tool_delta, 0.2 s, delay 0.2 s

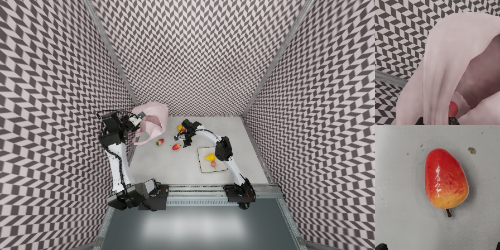R -46 813 460, -47 88 -8, -33 -8 94, 84. L -314 487 458, 17 34 93, 56 74 -37, 18. Camera 900, 0 78 63, 100 0 0

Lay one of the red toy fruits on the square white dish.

R514507496496503498501 L500500500500500500482
